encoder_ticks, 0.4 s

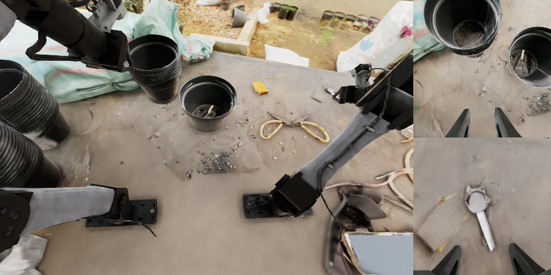R joints -51 139 110 -30 -27 -40, 424 -631 28, 64 -6 -76, -9 -100 0, 61. L joints -12 73 94 -77 3 3, 282 169 301, 54 -14 -83, -26 -97 0, 30. Camera -85 -7 555, 52 -4 -85, -5 -100 1
1464,3635,3301,1707,1735,1597,61,1917,2878,3116,1176,2080,2083,30

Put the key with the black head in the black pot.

1458,3638,3304,1721,1687,1597,62,1917,2878,3116,1176,2080,2083,30
